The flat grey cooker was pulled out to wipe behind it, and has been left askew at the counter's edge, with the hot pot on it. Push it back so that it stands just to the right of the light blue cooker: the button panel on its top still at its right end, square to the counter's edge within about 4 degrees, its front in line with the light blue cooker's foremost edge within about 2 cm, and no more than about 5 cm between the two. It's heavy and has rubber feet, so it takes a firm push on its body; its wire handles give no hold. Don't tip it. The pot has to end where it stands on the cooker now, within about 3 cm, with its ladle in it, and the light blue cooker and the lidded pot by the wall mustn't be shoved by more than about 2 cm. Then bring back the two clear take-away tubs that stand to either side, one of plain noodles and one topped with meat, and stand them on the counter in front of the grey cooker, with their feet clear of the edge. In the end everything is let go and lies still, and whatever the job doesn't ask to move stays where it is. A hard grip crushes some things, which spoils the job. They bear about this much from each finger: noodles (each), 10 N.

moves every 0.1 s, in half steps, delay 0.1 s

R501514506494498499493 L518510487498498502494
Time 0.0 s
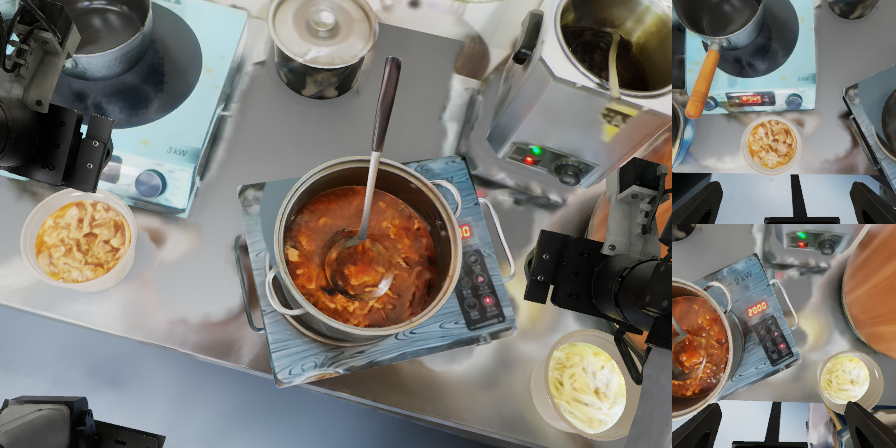C566 R580642303508589544598501480092 L448639330511587547597500477092

R500528512488494498493 L537520475494498503494
R503552522477490495484 L566538449495496505485
R504570528469486492488 L580542431497492506488
R506588529460482487478 L586548420503490508482
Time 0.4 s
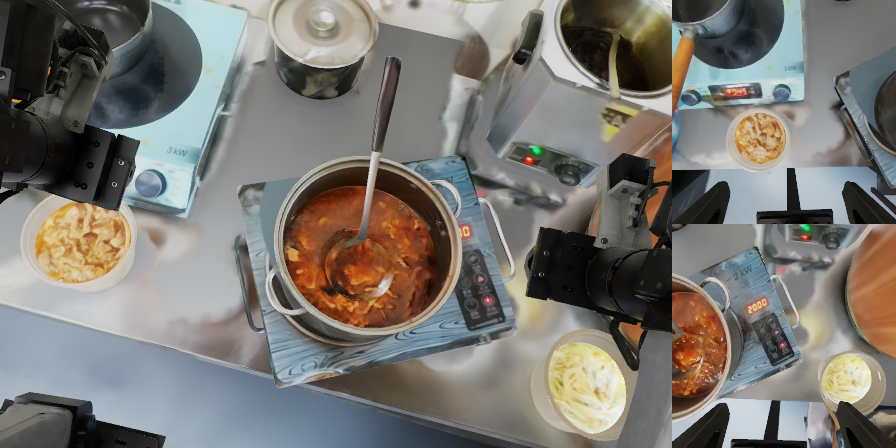C566 R580648306507593537599500483075 L459646323512591540596501471076

R510594529458478485484 L582548422507486505487
R516598526457476483476 L577558429510484503481
R521600521457476483484 L576560433512482500487
R526600515460476485477 L576562435518480498480
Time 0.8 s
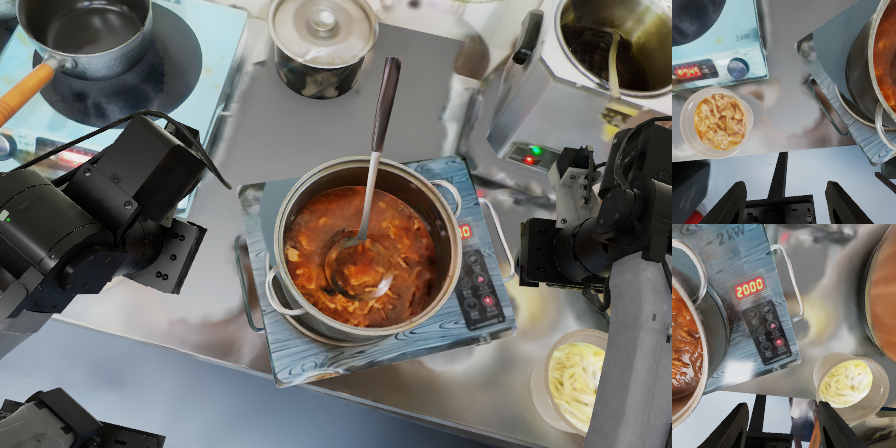C566 R581663311508598517600493495044 L476657306510592538593505464052

R528600510460474489484 L579560439522480495486
R535600505463474495476 L579562439525480493480
R538600501466474501484 L579564441527480490487
R544600494471476506489 L581572443531480490480
